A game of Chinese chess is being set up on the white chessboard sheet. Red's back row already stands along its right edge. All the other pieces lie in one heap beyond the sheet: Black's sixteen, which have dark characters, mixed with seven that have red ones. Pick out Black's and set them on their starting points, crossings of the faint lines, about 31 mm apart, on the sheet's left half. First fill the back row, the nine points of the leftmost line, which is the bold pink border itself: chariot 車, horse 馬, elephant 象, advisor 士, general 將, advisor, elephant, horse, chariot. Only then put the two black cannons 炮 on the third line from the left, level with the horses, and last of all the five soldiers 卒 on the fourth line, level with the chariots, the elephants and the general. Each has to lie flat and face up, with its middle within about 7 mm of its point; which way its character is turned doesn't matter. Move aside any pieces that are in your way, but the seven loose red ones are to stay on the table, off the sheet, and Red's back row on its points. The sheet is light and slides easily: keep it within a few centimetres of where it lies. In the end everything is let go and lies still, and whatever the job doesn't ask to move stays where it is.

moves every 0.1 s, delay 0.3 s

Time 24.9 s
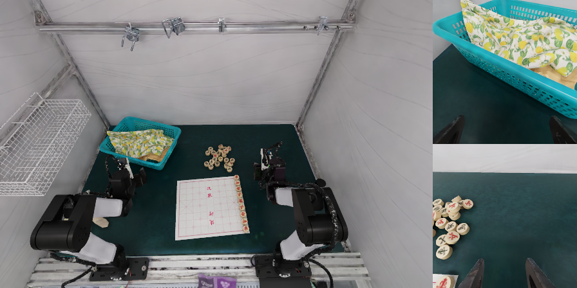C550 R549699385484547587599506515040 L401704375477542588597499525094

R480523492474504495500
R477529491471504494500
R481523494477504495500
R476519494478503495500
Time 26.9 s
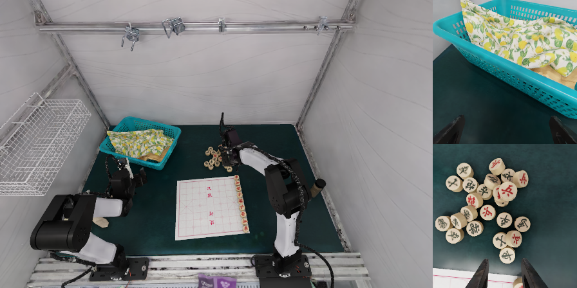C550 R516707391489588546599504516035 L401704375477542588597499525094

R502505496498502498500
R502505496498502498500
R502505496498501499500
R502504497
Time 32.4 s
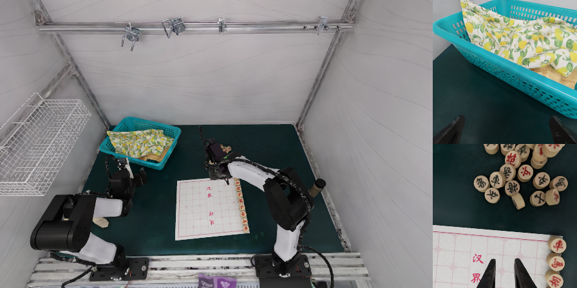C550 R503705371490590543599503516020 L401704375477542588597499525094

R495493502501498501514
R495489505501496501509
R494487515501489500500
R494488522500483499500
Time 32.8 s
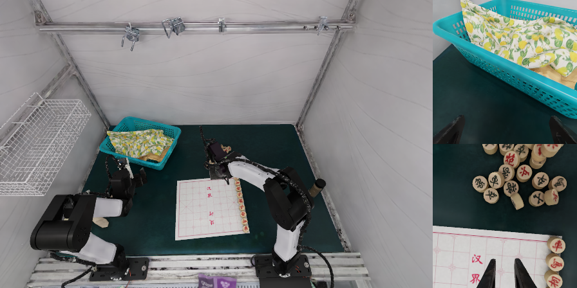C550 R503705372490590543599503516023 L401704375477542588597499525094

R496495527500478498500
R497499528499474497500
R495504526499471497500
R492505526500470497500
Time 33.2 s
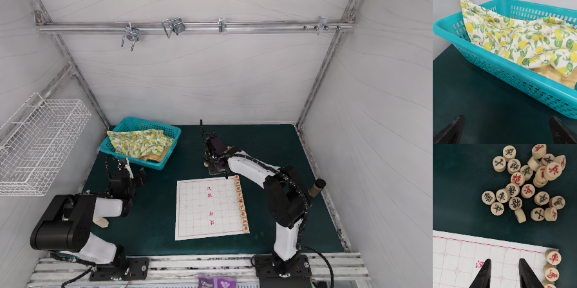C550 R501700378487588545597502525030 L401704375477542588597499525094

R491508524500469497500
R491509522500470498500
R492507513499477499500
R494510508499481500500
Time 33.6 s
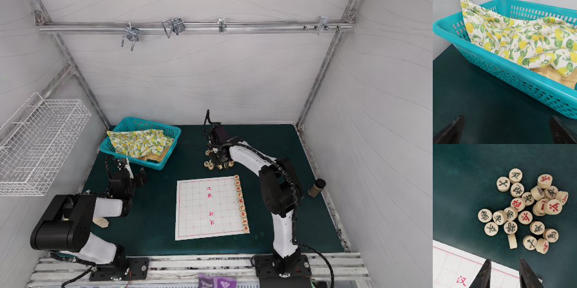C550 R502701389480589542589498546030 L401704375477542588597499525094

R494511504499484500500
R494512505499486501500
R495511505499488501500
R495508502499491502500
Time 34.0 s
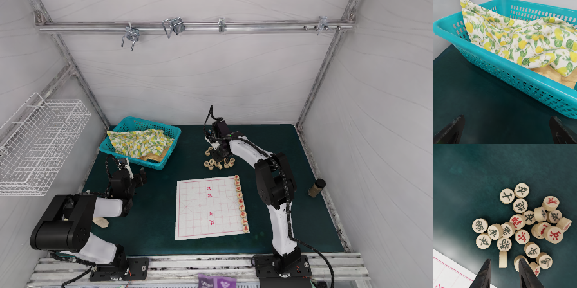C550 R501704396475589538577495563030 L401704375477542588597499525094

R495506500499494502500
R495506498498496502500
R495508498498497502500
R495509498497497502500
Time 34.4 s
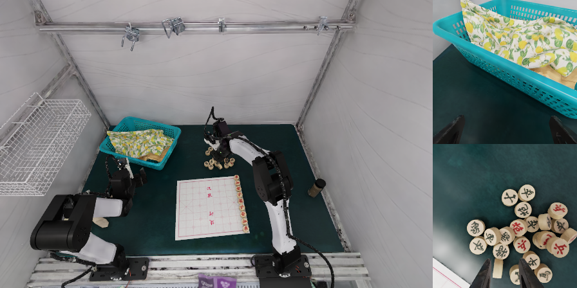C550 R501708398473590535571494570030 L401704375477542588597499525094

R495507498498498503500
R495503499499498503500
R495500499499498503500
R495500499499498503500
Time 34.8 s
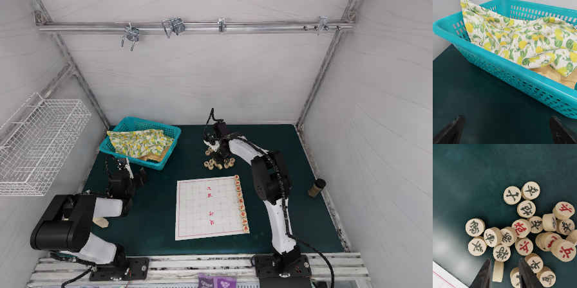C550 R501711397474591533570494571030 L401704375477542588597499525094

R496500499499498503500
R495500499499498503500
R496500499499499503500
R497500500
hold
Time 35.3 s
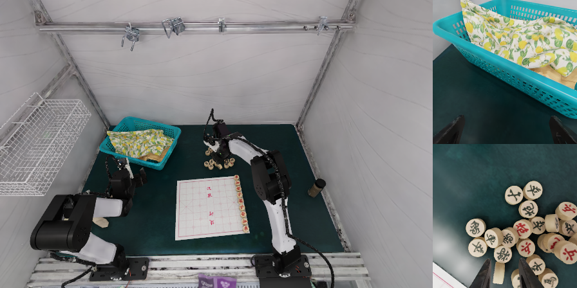C550 R500711397473591532570495571030 L401704375477542588597499525094

hold
hold
hold
R502503502500500499500
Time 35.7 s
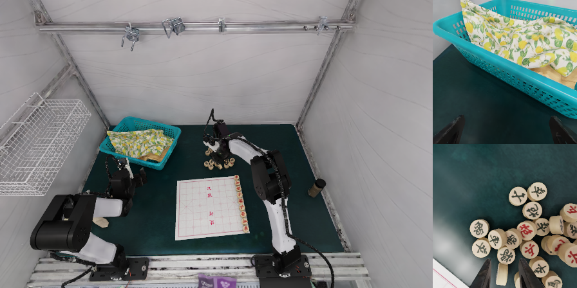C550 R499711397471590531569498572030 L401704375477542588597499525094

R504507502499501498500
R505510501
R505512500498501498500
R504513499497500498500
R503514498497500497500
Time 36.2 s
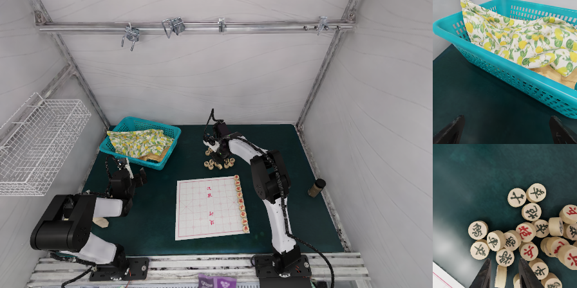C550 R500712397471590531569498572030 L401704375477542588597499525094

R503511497498500498500
R503509496498500498500
R503508496498500498500
R503511495497500498500
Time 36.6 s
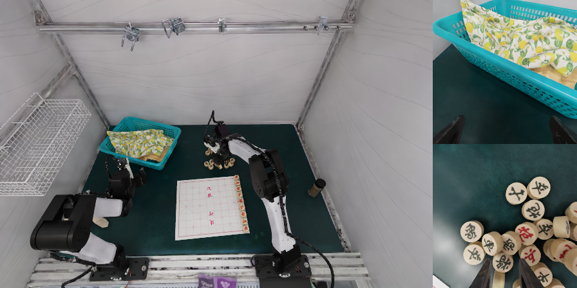C550 R500716398472591529570499572030 L401704375477542588597499525094

R503511495497500498500
R503510495497500498500
R503508496498500498500
R502506496
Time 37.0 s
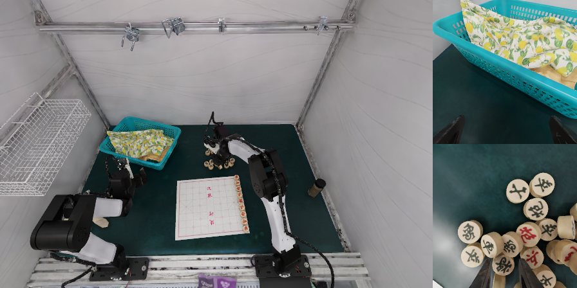C550 R500718398472592528570499572030 L401704375477542588597499525094

R502505496
R502504496
R502504496
R503504497
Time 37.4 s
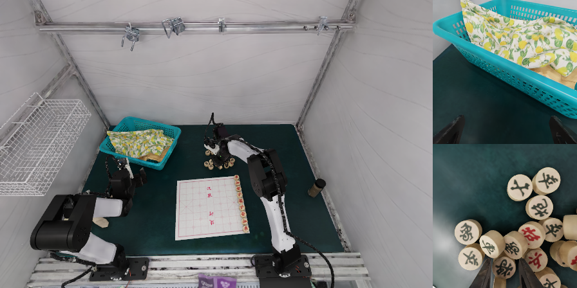C550 R500719397473592527570500572030 L401704375477542588597499525094

R502504497
R502504497
R502504497
R502503497
R502503497
R502503497
R502502497
R501501498
hold
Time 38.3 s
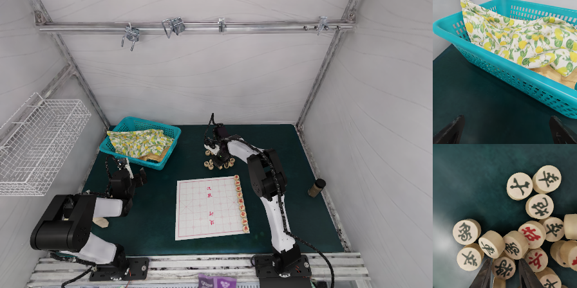C550 R501720397474593527570499571030 L401704375477542588597499525094

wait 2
R500500499500500500490
R500500500500500500490
R500499500500500500494
R500500500500500500495
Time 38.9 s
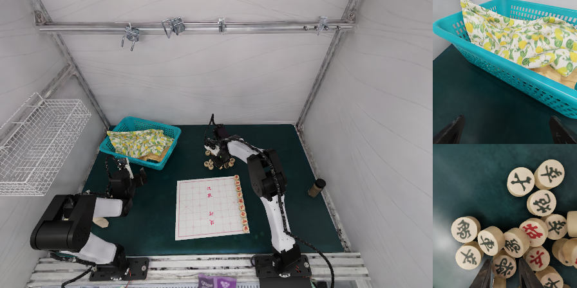C550 R501720397474593526570499571028 L401704375477542588597499525094

R500500500500500500495
R500499500500500500505
R498490500502500501500
R496480500504500502500
R496465502507500503500
R496449505510500505500
R492443504511500505500
R489443501510500505500
R481455488507500504500
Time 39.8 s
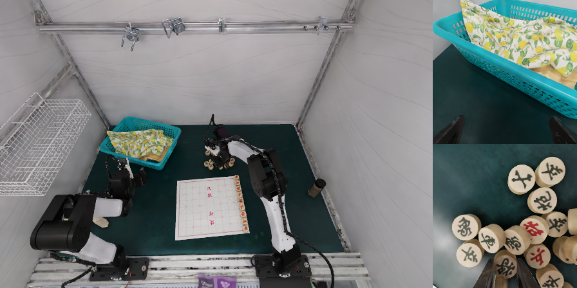C550 R502719396474593526570499571025 L401704375477542588597499525094

R474467476504501503500
R478475478503501503500
R478477476502502503500
R478476477503503504500
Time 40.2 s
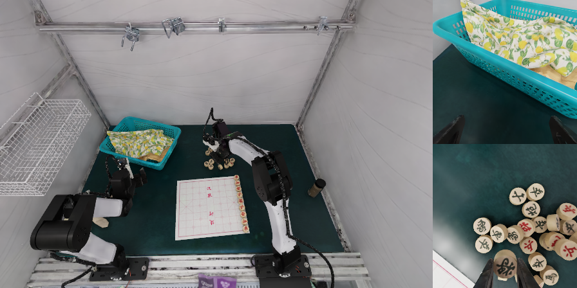C550 R498708395472590532569496572025 L401704375477542588597499525094

R476476472503504504500
R479476481504504504500
R476476481505503505500
R476478480505504505500
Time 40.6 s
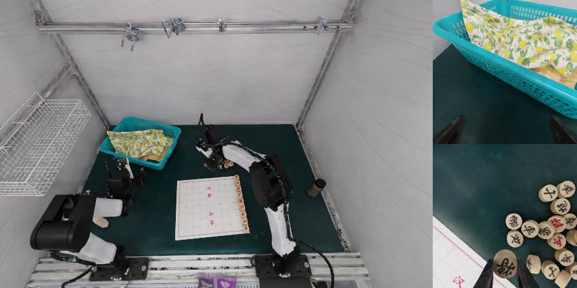C550 R491708383472592529568497573025 L401704375477542588597499525094

R473479474504504505500
R476477483505504506500
R474477483505504507500
R475479482505504507500
